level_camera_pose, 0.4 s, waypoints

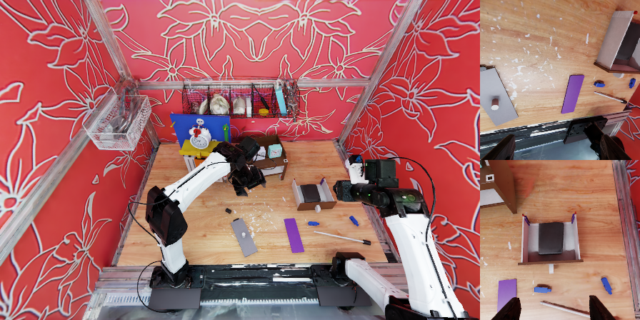R 368 594 384, -1 77 64, 100 0 1, 59. L 51 646 413, 41 91 2, 88 -40 26, 72. Camera 862, -1 75 66, 100 1 0
R592649346499577564600500501059 L513661353541591502588460526072

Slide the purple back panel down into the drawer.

L528674341522597495595480524077
